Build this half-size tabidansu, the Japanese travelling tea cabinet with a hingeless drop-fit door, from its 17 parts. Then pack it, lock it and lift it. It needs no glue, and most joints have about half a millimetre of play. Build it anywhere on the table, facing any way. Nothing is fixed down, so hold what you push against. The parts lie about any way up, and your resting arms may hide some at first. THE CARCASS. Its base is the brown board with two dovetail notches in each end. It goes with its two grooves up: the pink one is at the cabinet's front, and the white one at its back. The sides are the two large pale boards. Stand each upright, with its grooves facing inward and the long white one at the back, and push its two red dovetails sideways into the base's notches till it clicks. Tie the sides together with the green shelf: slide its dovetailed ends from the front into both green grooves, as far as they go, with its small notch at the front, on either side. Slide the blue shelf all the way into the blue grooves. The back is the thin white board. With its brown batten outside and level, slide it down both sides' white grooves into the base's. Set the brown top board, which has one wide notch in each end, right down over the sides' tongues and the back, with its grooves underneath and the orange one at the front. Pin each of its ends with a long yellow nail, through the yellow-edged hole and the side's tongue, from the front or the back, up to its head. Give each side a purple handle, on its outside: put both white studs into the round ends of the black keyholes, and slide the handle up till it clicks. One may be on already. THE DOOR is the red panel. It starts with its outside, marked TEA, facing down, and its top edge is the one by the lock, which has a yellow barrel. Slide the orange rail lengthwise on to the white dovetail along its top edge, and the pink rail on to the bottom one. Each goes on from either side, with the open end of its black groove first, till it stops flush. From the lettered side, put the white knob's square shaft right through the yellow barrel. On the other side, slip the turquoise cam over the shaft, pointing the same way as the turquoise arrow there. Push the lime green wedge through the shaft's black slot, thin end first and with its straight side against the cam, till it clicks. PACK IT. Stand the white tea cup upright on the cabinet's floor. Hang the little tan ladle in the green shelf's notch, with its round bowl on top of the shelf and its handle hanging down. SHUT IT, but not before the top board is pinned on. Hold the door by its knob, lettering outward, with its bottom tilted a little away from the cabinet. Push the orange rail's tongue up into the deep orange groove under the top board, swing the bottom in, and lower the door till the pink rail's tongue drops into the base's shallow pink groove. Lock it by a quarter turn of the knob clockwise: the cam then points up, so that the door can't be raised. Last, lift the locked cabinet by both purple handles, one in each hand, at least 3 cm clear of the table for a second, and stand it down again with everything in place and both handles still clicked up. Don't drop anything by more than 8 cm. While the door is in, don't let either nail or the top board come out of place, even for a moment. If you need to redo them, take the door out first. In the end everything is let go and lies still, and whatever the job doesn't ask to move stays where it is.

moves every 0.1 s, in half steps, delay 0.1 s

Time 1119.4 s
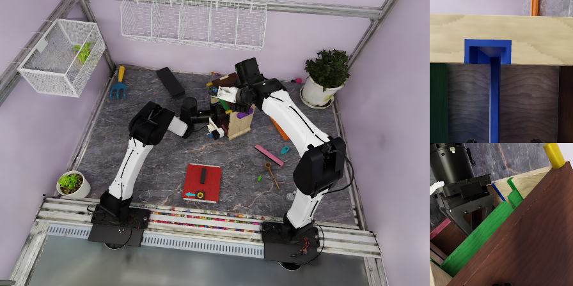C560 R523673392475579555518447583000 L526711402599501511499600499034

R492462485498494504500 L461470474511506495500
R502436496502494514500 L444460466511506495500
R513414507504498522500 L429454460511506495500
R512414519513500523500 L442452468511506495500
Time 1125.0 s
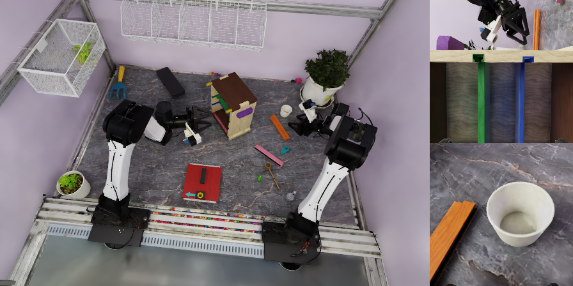C560 R597721404439552560573507568060 L503702391599500512500600500067

R508476517513500494500
R503484508508500495500
R500488502
R500492500
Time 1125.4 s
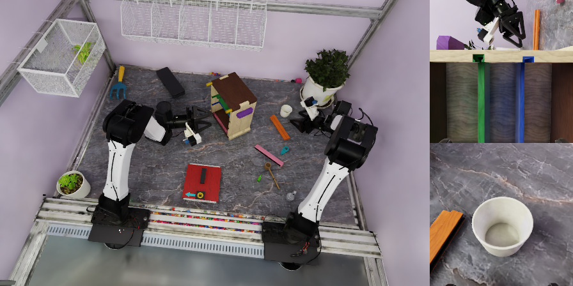C560 R599719407440550563572501569060 L503702391599500512500600500067

R498492498
R498494498
R498496498
R498502496
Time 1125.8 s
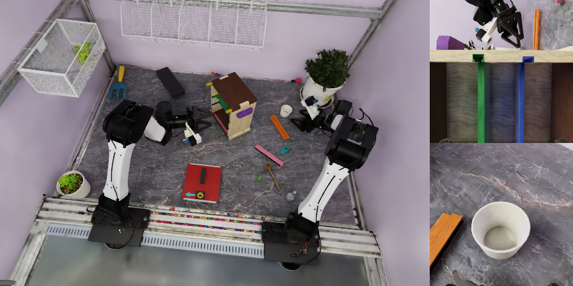C560 R599717407440549563572499569060 L503702391599500512500600500067

R500508496
R500508496
R500508496
R500508496
R500506498
R500506498
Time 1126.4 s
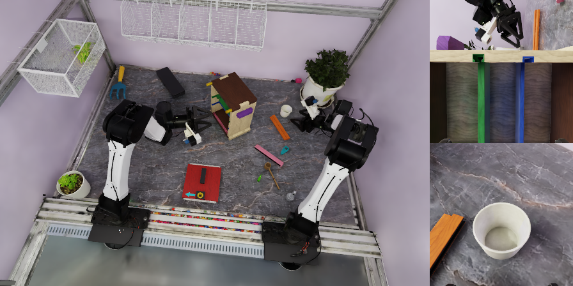C560 R599717407440549563573500569060 L503702391599500512500600500067

R500504498
R502504498
R500504500
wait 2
R491508509
R480512520500498500500
R473520529
R466528538
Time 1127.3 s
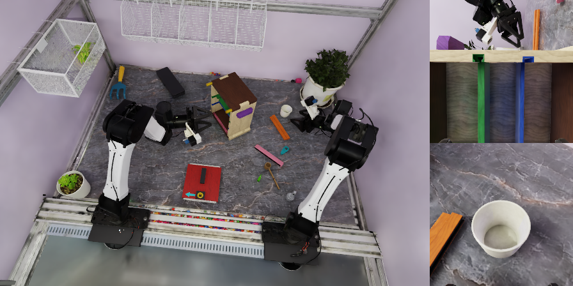C560 R598717407441550563573500568060 L503702391599500512500600500067

R466534540
R474538539
R484536534
R491526529
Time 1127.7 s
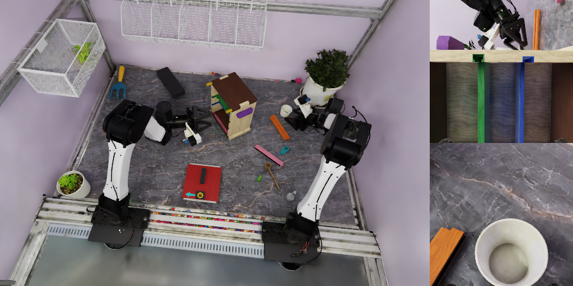C560 R593720411440550562572500569060 L503702391599500512500600500067

R493522527
R491522525
R487524526
R485528526
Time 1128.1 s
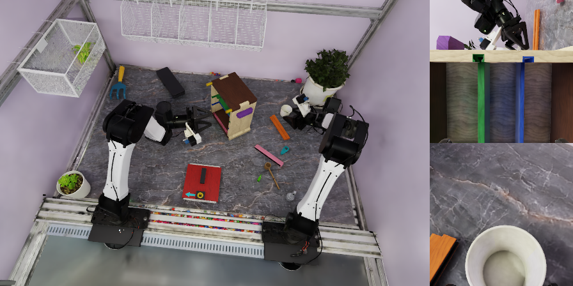C560 R592721413441550563573500569060 L503702391599500512500600500067

R483528526
R489526523
R492522519
R496518517
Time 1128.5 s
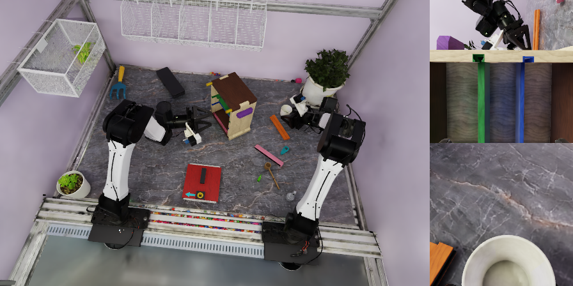C560 R590722415440550563572500569060 L503702391599500512500600500067

R496518515
R496518515
R496518515
R495516511
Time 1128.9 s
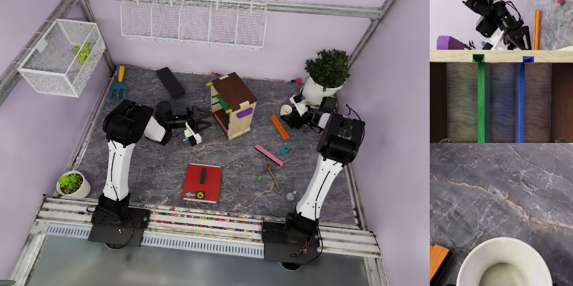C560 R590723416441550563573500569060 L503702391599500512500600500067

R496510504
hold
hold
hold
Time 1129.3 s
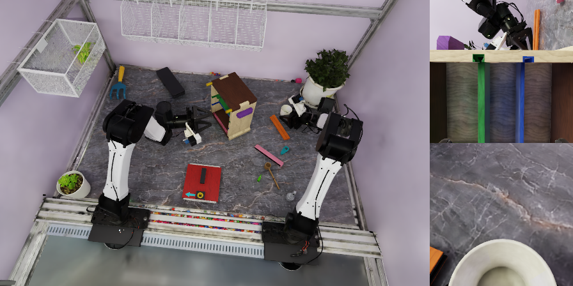C560 R590725416440550563572500569060 L503702391599500512500600500067

R500500500500500502495
R500500500500500502495
R500500500500500502490
R500500500500500500490
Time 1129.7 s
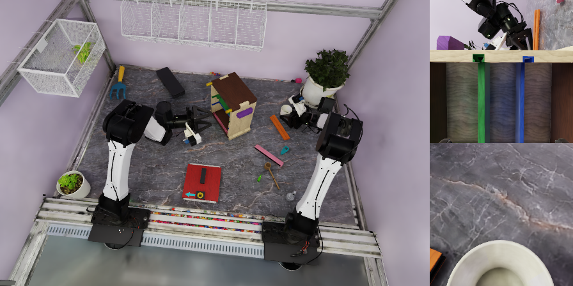C560 R590725417440550563573500569054 L503702391599500512500600500067

R500500498500500500490
R500500498500500500490
R500500498500500500490
R500500498500500500495
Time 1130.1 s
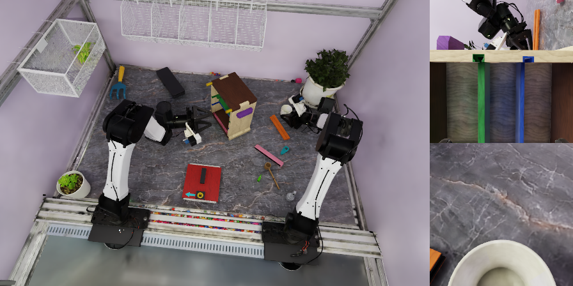C560 R590725417440550563573500569045 L503702391599500512500600500067

R500500498500500500495
R500500498500500500495
R500500498500500500505
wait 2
R500500498500500500524
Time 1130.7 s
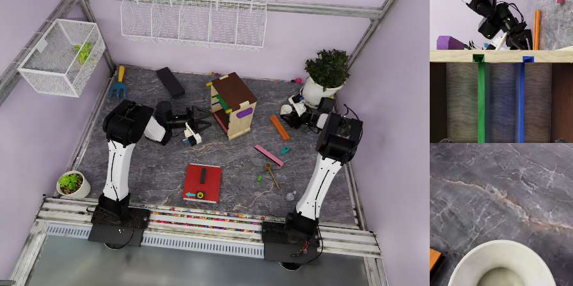C560 R590725417440550563573500569045 L503702391599500512500600500067

R500500498500500500524
R500500498500500500515
hold
hold
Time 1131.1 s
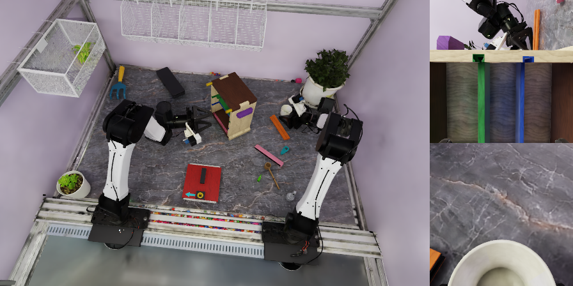C560 R590725417440550563573499569068 L503702391599500512500600500067

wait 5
R500494500
R500490500
R498486500
R498480500
R498480500
R498482500
R498482500
R498482500
R498482500
R498482502
R500482502
R500482504
R501482506
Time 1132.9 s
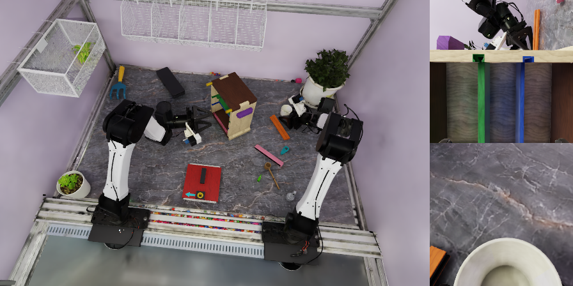C560 R589725416440550562573502569068 L503702391599500512500600500067

R503484508506500497500
R503488508506500497500
R501494508
R501496506
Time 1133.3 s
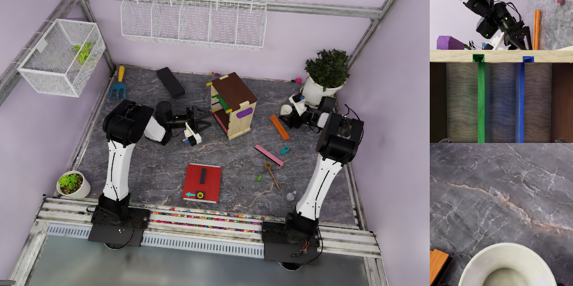C560 R589723416440550563573501569068 L503702391599500512500600500067

R501496506
R503496506
R502498504
R502498504
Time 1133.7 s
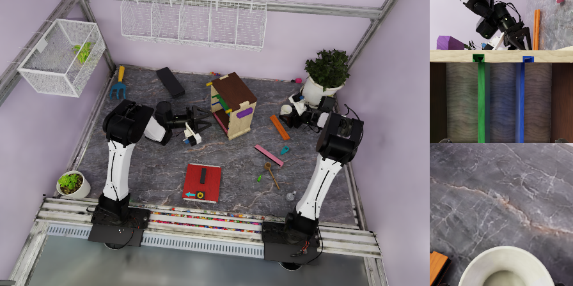C560 R589723416440550563573500569068 L503702391599500512500600500067

hold
hold
hold
R500502498498500500495
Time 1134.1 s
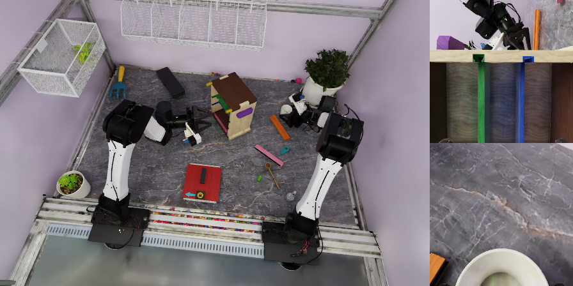C560 R590722417441549564573499569068 L503702391599500512500600500067

R500502498498500500495
R500502498498500500490
R500504498498500500490
R500504498498500500490
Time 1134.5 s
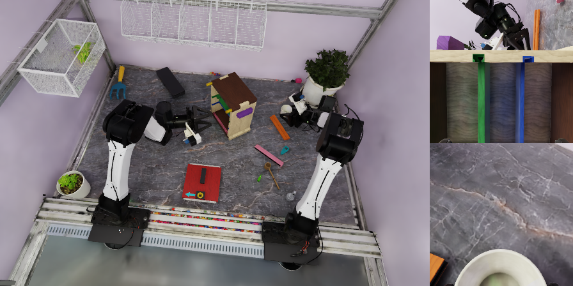C560 R590722417441549564573499569058 L503702391599500512500600500067

R500504498498500500490
R500504498498500500490
R500504496498500500490
R500504496498500500495
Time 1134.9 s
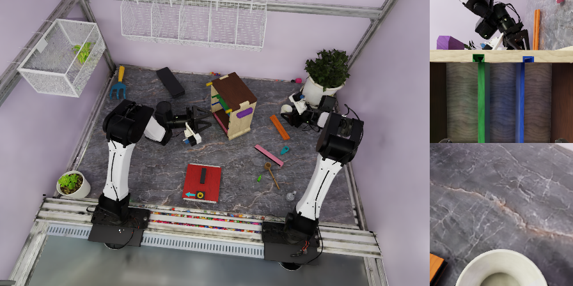C560 R590722417441549564573499569048 L503702391599500512500600500067

R500504498498500500495
R498504498498500502495
R498504498498500502505
R500504498
R500504498
R500504498
R500504498
R500504498
hold
hold
R500504498
R500504498
hold
hold
hold
hold
R498504498
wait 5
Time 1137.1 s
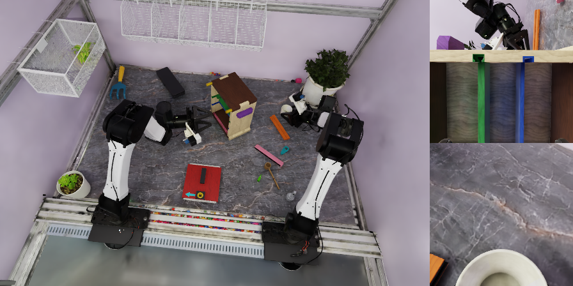C560 R590722417441549563573499569048 L503702391599500512500600500067

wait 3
R499480490 L498502496490500499500
R496458482496500500500 L493504493480500498500
R489446457496504498500 L488506487469498495500
R481436438497508494500 L486504485463498496500
R486434445501508492500 L489500489469498495500
